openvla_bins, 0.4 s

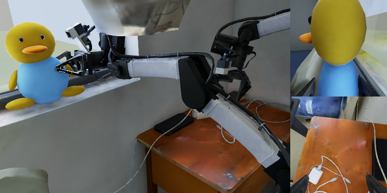R 279 -4 876, -37 92 -14, -76 -21 62, 92. L -253 -88 710, -81 19 -55, -58 -26 77, 65. Camera 516, -5 -92 -39

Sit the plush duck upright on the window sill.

128 128 128 128 128 128 255 129 132 133 127 127 126 73
